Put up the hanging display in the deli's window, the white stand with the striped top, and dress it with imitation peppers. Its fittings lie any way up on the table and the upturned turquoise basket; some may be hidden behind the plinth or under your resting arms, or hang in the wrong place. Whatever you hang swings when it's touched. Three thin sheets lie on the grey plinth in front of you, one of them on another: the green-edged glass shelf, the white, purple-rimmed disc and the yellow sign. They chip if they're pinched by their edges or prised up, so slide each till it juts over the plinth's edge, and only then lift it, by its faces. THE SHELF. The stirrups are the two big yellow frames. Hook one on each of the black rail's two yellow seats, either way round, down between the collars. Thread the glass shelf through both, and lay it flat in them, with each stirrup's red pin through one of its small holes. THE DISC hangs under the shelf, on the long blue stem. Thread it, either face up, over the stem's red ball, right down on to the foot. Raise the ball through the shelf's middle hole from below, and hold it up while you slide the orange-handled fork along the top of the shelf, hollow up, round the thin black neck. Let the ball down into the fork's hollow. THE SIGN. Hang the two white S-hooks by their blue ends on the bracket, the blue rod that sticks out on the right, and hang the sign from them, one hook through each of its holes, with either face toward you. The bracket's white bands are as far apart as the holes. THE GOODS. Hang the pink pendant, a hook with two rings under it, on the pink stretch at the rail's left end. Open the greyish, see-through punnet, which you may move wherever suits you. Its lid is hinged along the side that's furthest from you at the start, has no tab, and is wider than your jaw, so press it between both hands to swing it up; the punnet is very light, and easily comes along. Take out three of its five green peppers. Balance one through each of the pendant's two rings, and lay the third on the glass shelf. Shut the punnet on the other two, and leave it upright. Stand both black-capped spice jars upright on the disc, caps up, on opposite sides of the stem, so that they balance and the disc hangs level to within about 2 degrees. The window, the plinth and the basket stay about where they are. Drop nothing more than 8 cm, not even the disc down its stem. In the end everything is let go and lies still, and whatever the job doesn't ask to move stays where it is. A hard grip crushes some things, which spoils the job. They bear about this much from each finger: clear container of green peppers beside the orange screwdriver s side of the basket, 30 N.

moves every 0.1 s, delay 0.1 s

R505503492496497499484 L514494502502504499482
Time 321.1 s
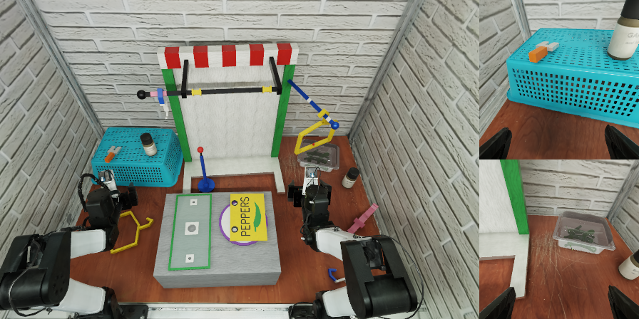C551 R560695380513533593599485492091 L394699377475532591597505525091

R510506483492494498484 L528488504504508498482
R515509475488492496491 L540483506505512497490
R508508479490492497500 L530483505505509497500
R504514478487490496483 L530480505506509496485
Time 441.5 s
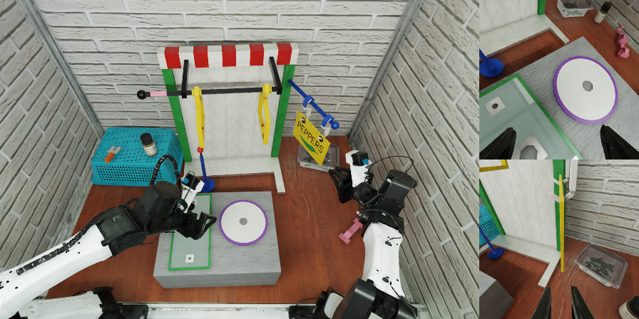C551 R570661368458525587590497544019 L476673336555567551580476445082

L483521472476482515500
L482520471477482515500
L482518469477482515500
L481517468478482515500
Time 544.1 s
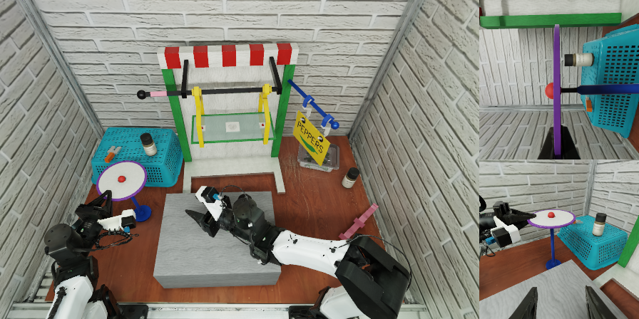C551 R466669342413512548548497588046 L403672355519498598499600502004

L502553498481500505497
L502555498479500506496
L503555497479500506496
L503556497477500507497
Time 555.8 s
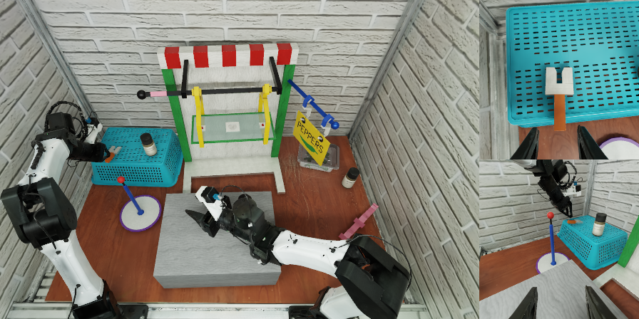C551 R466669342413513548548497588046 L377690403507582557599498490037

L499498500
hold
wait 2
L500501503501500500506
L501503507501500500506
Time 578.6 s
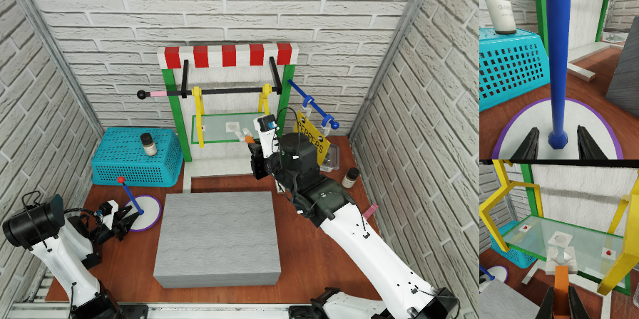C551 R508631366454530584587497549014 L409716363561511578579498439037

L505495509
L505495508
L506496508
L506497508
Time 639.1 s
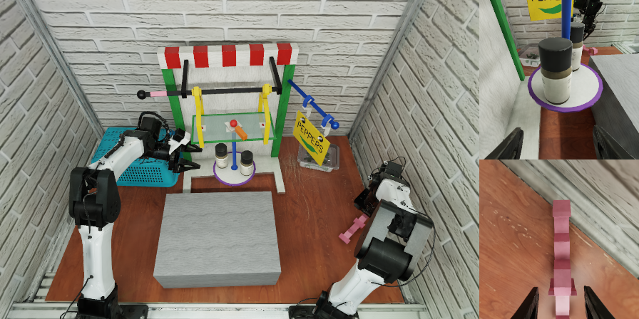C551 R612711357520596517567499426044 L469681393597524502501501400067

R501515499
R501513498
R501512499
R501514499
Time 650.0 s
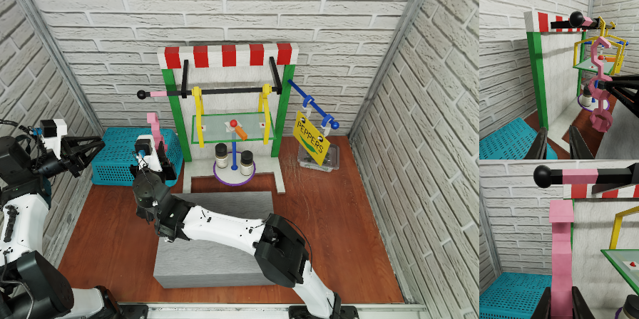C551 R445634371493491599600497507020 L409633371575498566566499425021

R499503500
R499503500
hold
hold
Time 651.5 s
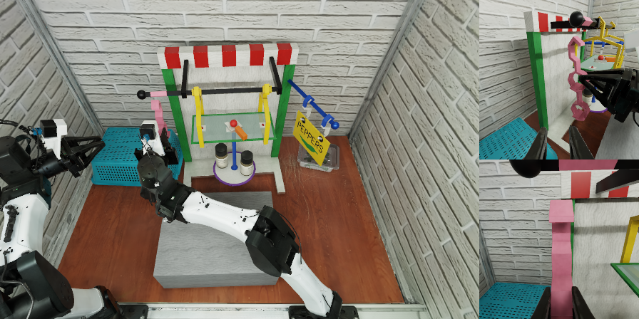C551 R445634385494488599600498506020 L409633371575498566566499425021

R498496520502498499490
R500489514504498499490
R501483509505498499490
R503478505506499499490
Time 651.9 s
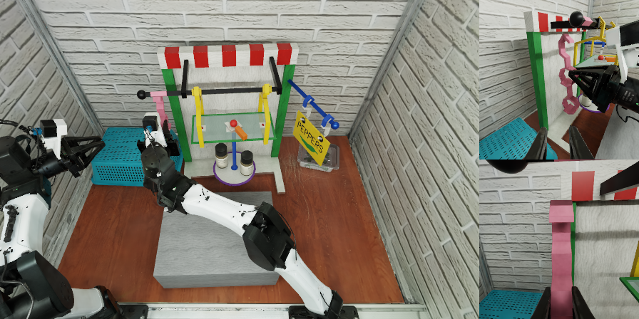C551 R445633392493486599600498506020 L409633371575498566566499425021

R504474503508499500490
R505474502508499500490
R507476502508499500490
R508476502508500500490
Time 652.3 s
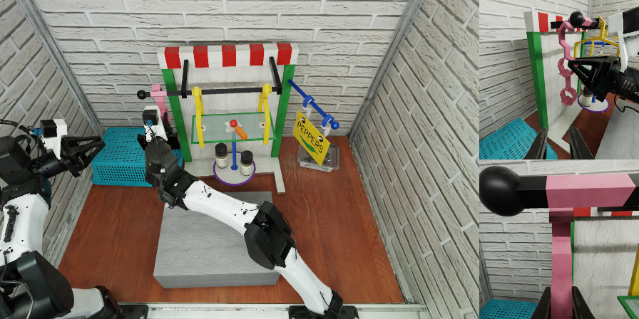C551 R446627393493481598600498507020 L409633371575498566566499425021

R510473501508500500490
R508477500506500500490
R506482499505499500490
R504485497503499501490
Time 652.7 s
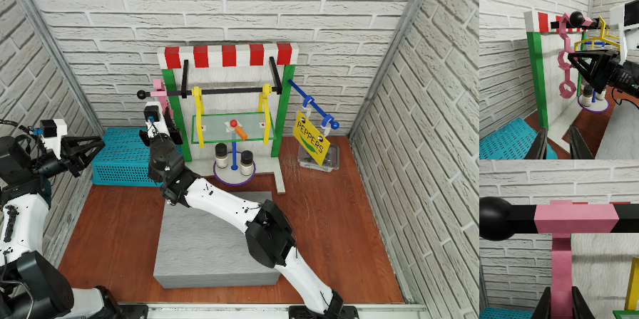C551 R447623394493476597600497507020 L409633371575498566566499425021

R504486497503499501490
R504487497
R504487497
R505488497
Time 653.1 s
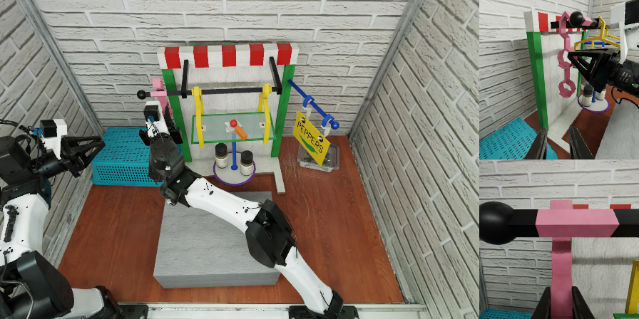C551 R447623394492475597600496507020 L409633371575498566566499425021

R505489497
R505490498
R505491498
R504492498
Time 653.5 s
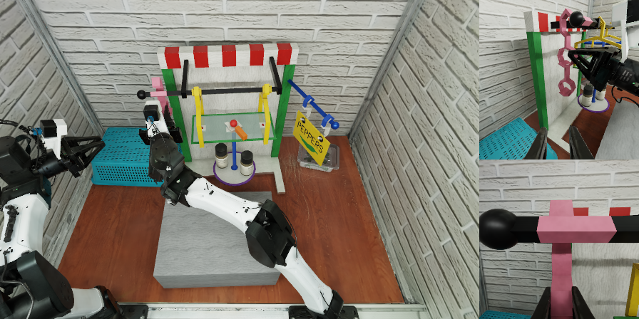C551 R447622394492474596600496508020 L409633371575498566566499425021

R503494498
R501498499
R500502500
R498505501
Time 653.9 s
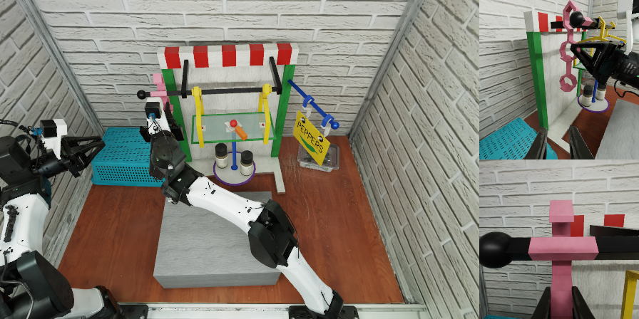C551 R449619393492473596600498508020 L409633371575498566566499425021

R498505501
R498504501
R498504501
R499504501
R499504501
R499503501
R499503501
R499502500
R500502497
R501501494
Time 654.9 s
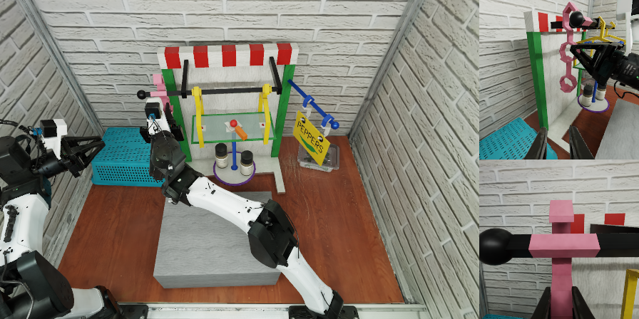C551 R448619394492473596600497508020 L409633371575498566566499425021

R502500490
R505493487
R507485483502501504490
R507481480503501505490
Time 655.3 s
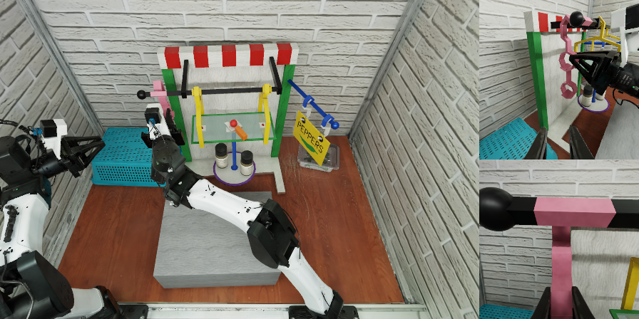C551 R448624393491476597599493508020 L409633371575498566566499425021

R506482478503501505490
R506486480502502504490
R505489485501502503490
R502493486501501503490
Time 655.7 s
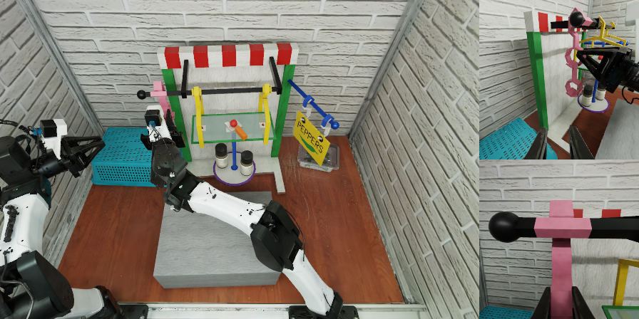C551 R450621389492474596600495507020 L409633371575498566566499425021

R500497486
R500501487
R498505488
R498506492
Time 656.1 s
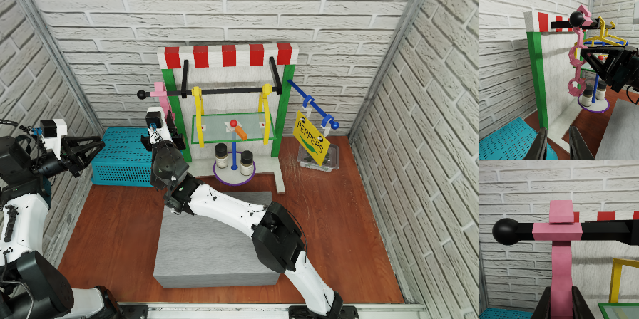C551 R450621387492473596600497507020 L409633371575498566566499425021

R500503495
R501501497
R501501497
R501501497
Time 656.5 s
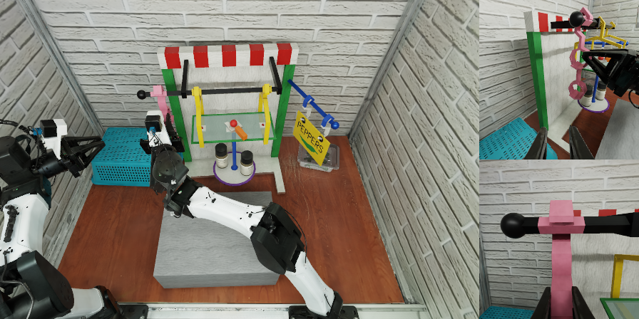C551 R449622386492473596600497508020 L409633371575498566566499425021

R501501497
R501500498
hold
hold
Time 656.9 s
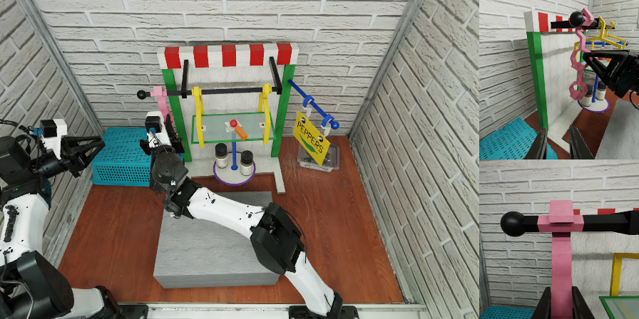C551 R450623386493473596600498507020 L409633371575498566566499425021

hold
hold
R500500499
R500502498
R499503498
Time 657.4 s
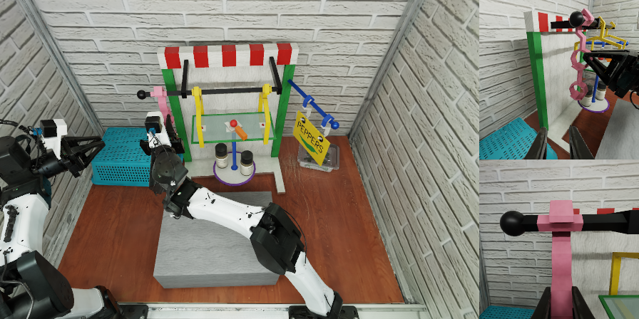C551 R450623385493473596600498506020 L409633371575498566566499425021

R499504497
R499502498
R499501499
R499500500501500500517
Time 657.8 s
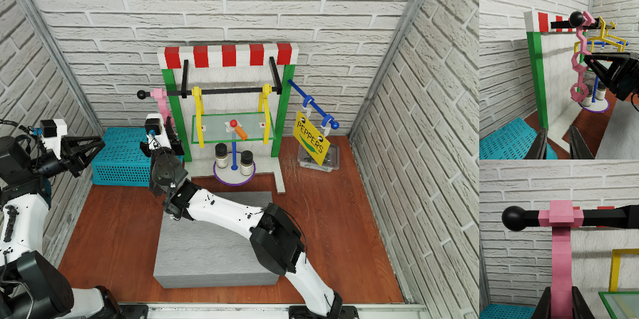C551 R450624385493474596600497506020 L409633371575498566566499425021

R499500500501500500517
R499500500501500500515
hold
R499502500
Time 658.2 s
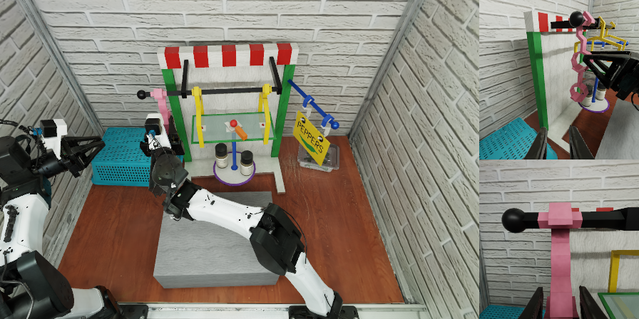C551 R450623385494473596600498506035 L409633371575498566566499425021

R498502500
R498504496
R499506491
R499507487
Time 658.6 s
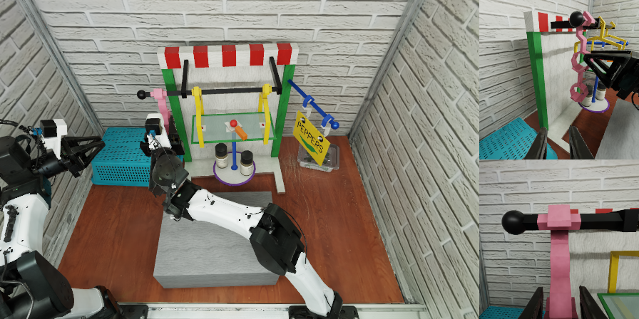C551 R450624384494473596600498506035 L409633371575498566566499425021

R501504485
R505496484
R508492484501501503500
R508491486501501503500
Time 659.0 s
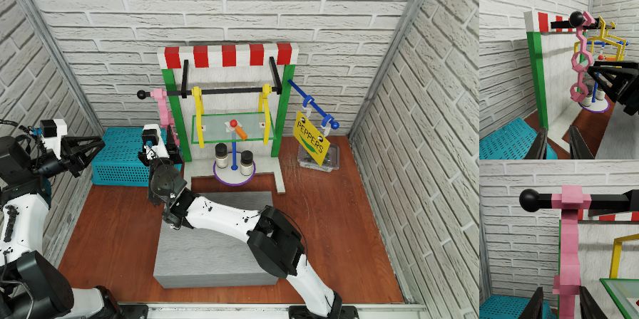C551 R448628380492474596600495507035 L409633371575498566566499425021

R507493488501501503500
R506496490
R505498491
R505498490
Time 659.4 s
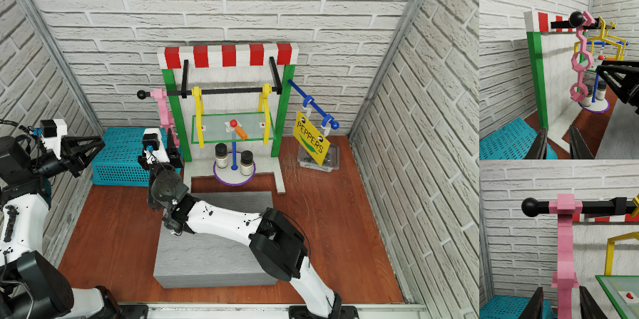C551 R449628377492473596600496507035 L409633371575498566566499425021

R505496491
R505494494
R505493497
R504494499
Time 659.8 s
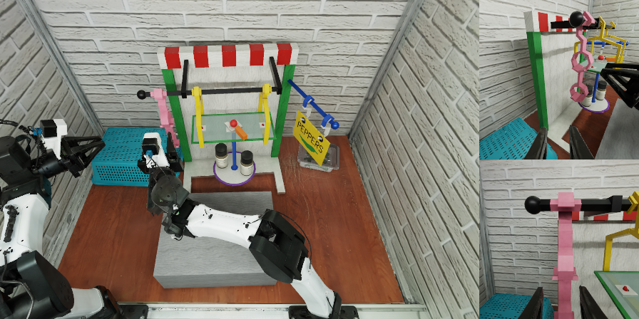C551 R449628374492473596600496507035 L409633371575498566566499425021

R504495499
R504495499
R503496499
R502497500
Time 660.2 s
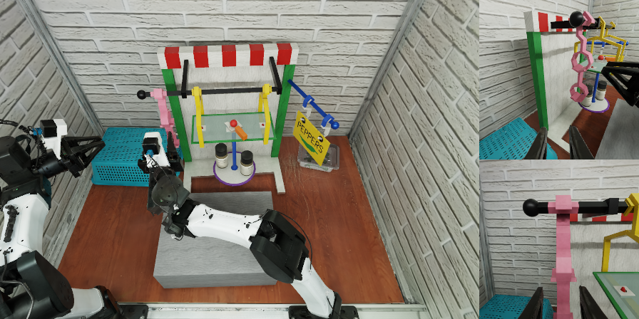C551 R450627374493473596600497506035 L409633371575498566566499425021

hold
hold
R499502501
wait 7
R512503493498500494492
R525503486497500489492
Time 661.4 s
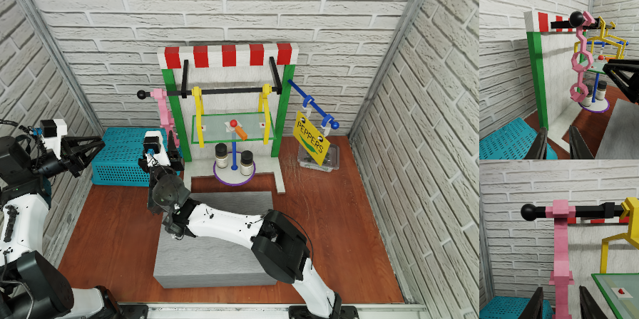C551 R451627374493473596600497506034 L409633371575498566566499425021

R534501480497500486495
R540492480499500487500
R541492481499500487500
R540500484499500485500
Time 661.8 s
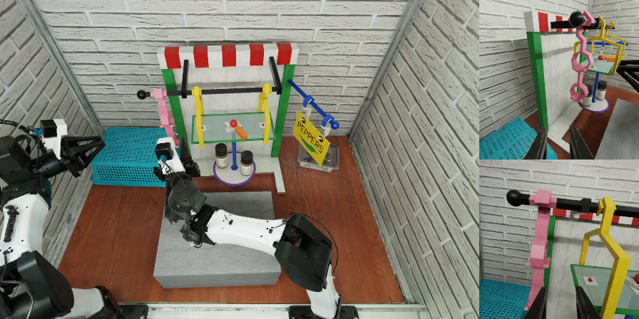C551 R462628369491478597598484506028 L409633371575498566566499425021

R524503491499499488500
R524507496499499487500
R528509500498499486500
R538513501498499483500
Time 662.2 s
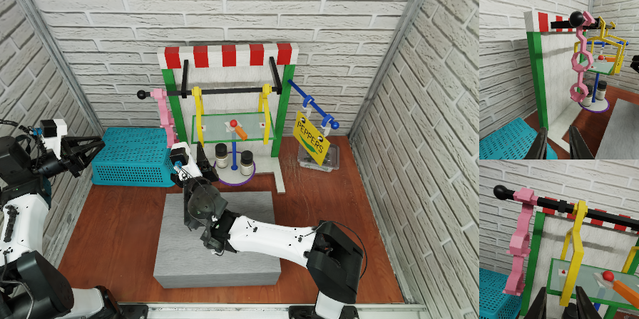C551 R472629364488481597596472506028 L409633371575498566566499425021

R528505501499499489500
R527504501499498490500
R527509503498497488500
R535517504497497484500
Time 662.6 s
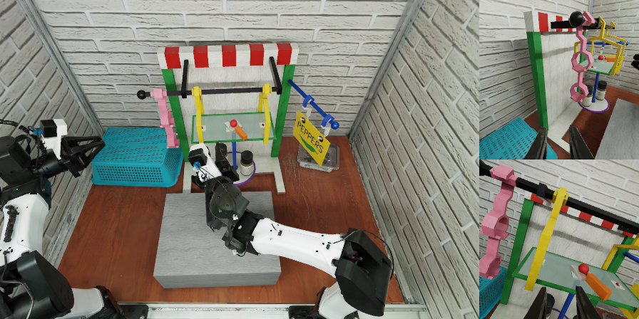C551 R486631364487485598591459506028 L409633371575498566566499425021

R527511505498498488500
R525509504499497490500
R525513504498497489500
R532519505497497486500
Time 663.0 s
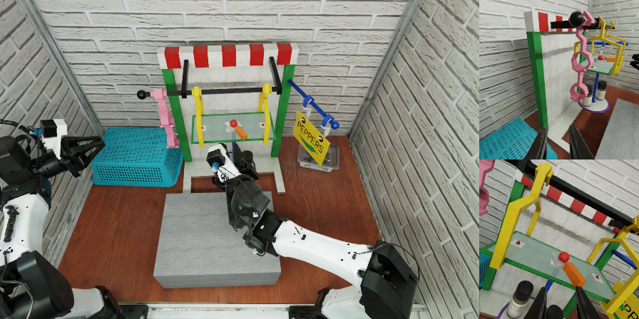C551 R497634366485488598586449507028 L409633371575498566566499425021

R525512504498498490500
R524511503498497490500
R525514504497496489500
R533520505496497487500
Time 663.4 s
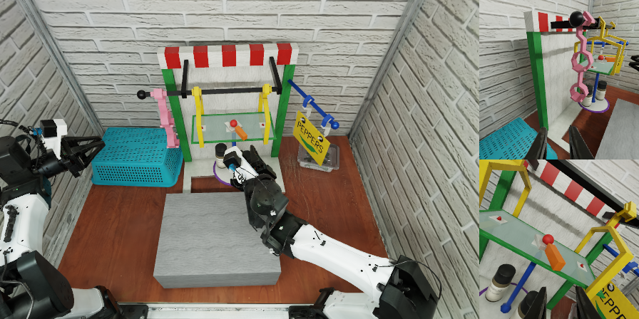C551 R508637367485492599580441508028 L409633371575498566566499425021

R524514504497497491500
R521515502497496491500
R523518503496496490500
R532523504495497488500
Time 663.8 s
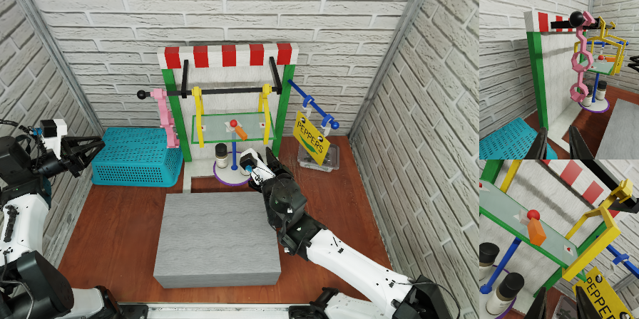C551 R518640368485496599575435509028 L409633371575498566566499425021

R523516503497497491500
R519517501497496491500
R521520502496496490500
R530524502495497488500
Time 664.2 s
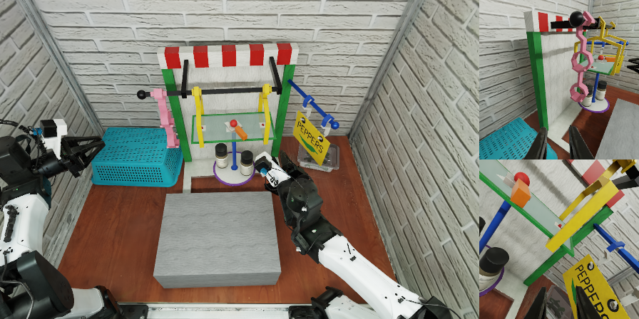C551 R529645369485501599569428511028 L409633371575498566566499425021

R522517502497497491500
R519518500497496492500
R520521501496496491500
R530526501496497489500
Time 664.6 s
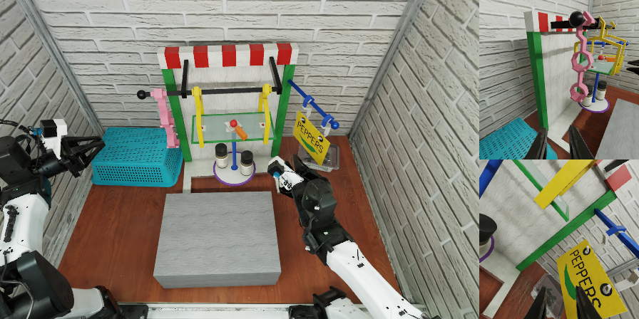C551 R541652370487507599561422514028 L409633371575498566566499425021

R520518501497497492500
R517519500497496492500
R518521501497495491500
R528526501496497490500
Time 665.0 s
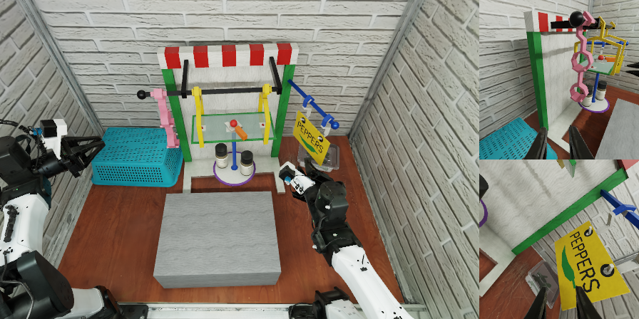C551 R549657370489512599555418516028 L409633371575498566566499425021

R520520501497497492500
R515520502498496492500
R517524504498496490500
R525531505497498489500
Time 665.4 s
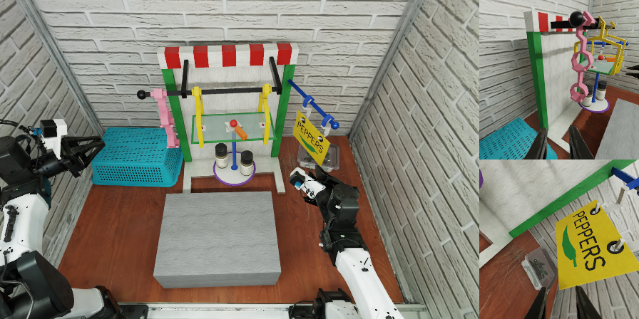C551 R560665370491518598547414520028 L409633371575498566566499425021

R518522505498498491500
R514519509499497491500
R515519513500497489500
R521528516499498488500
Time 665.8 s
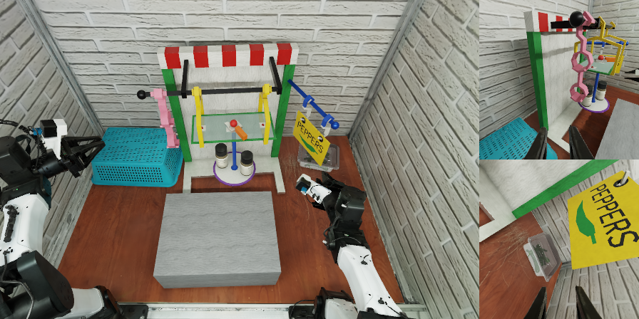C551 R567673371494523597541412524028 L409633371575498566566499425021

R516521511500499490500
R511519515501498490500
R510517520503498489500
R514526526501499488500
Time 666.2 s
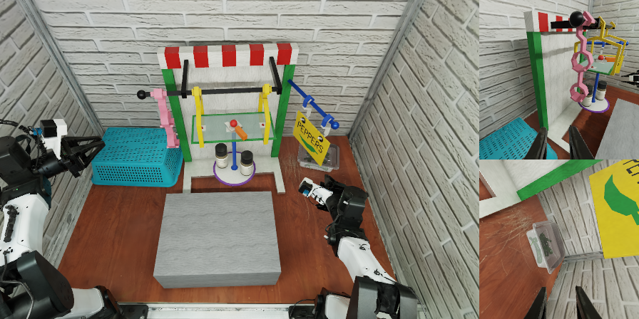C551 R572684375496529596531409529028 L409633371575498566566499425021

R512517520502500490500
R511511523504500489500
R512507528506501488500
R513516534504502487500
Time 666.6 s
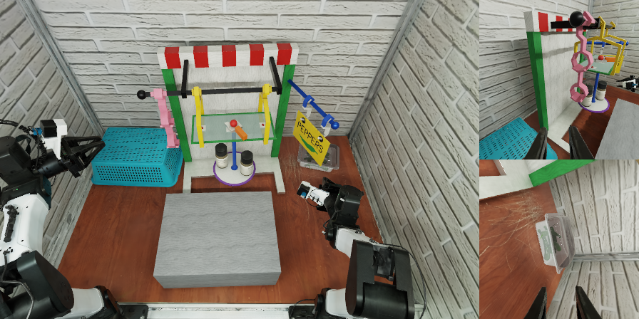C551 R575694380498534594524409534028 L409633371575498566566499425021

R511511527503502490500
R509508529505502490500
R507508533506501489500
R507516536504501489500
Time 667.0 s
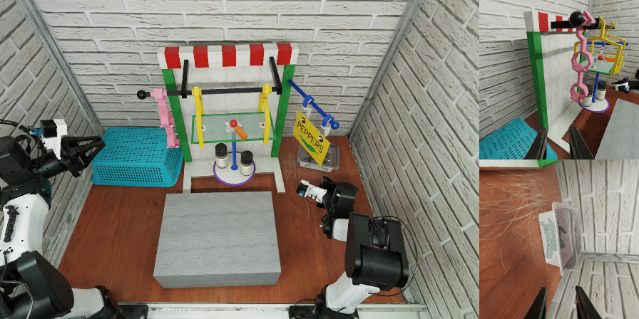C551 R579702388503535593515407535028 L409633371575498566566499425021

R506514528503501491500
R506508524504501492500
R505503524505501493500
R504505524504501494500
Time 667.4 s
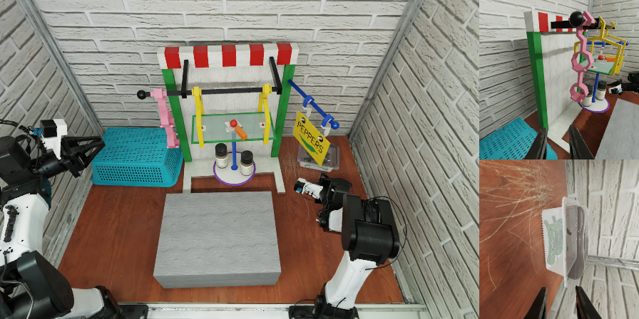C551 R580708394506536593509407536028 L409633371575498566566499425021

R502508520503501495500
R502507516502501496500
R502506514502501496500
R502505513502501497500
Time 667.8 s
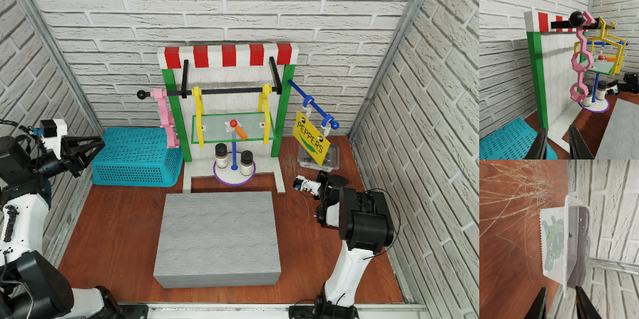C551 R581711399508536593505407535028 L409633371575498566566499425021

R501505513502500497500
R501506512502500497500
R501506512502500497500
R500505509
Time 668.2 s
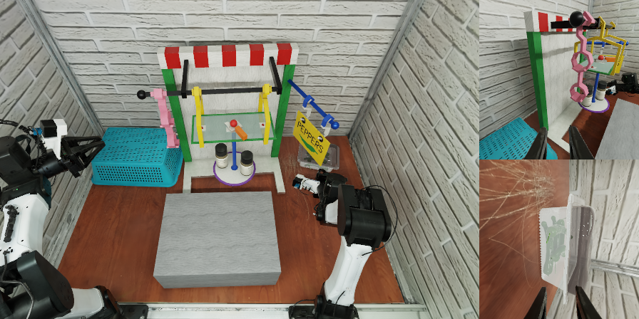C551 R582713402509535593502406535028 L409633371575498566566499425021

R500503507
R499502506
R499501505
R499502505
R499502505
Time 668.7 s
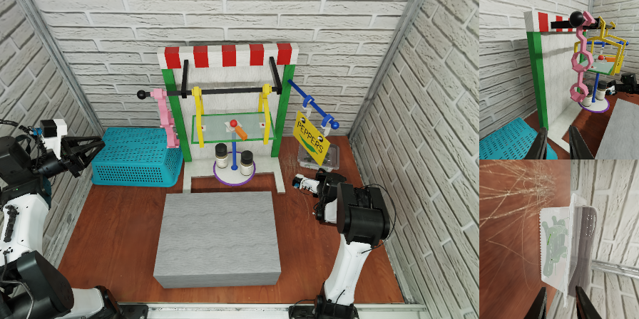C551 R582713403509535593501406535028 L409633371575498566566499425021

R500502504
R500500503
R500498502
hold
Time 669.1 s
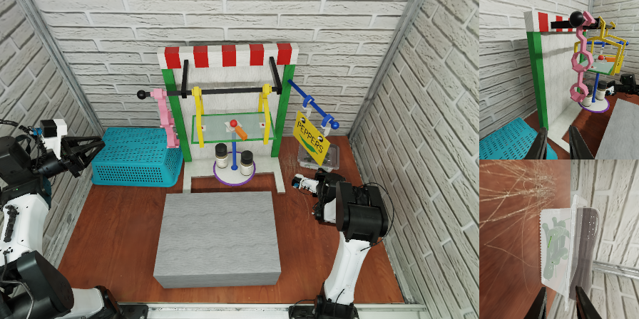C551 R581713404510534594501406534028 L409633371575498566566499425021

hold
hold
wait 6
R500502505
R500503510499499501500
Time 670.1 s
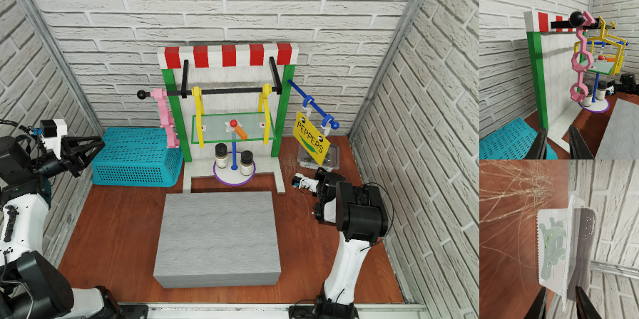C551 R581713404510533594501406533028 L409633371575498566566499425021

R499503514
R499504514
R499505509
R499506507497499501495
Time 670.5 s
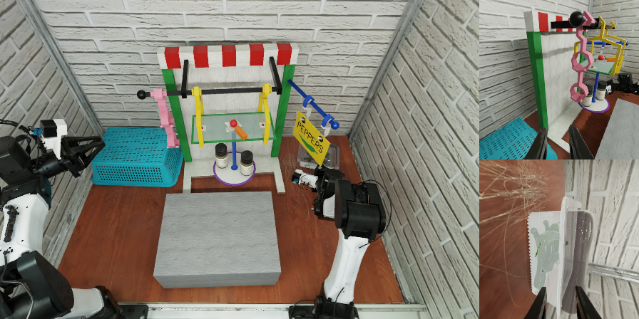C551 R582712410509532594500405532028 L409633371575498566566499425021

R500506505497500501495
R500505504
R501505505
R501505505
